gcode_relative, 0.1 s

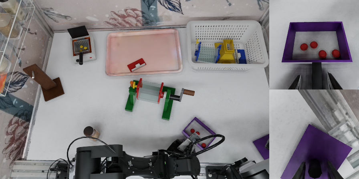R 116 -486 27, 24 -18 -95, -59 -81 0, 36. L 111 -141 26, 54 -50 -68, -68 -73 0, 45. Camera -11 7 905, 40 8 -91, 2 -100 -8

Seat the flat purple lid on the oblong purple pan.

T1 G91 G1 X-0.3 Y0.5 Z0.1 A0.0 B0.0 C0.0 S0.0
T2 G91 G1 X0.1 Y9.4 Z10.7 A-1.0 B1.0 C-0.7 S45.7
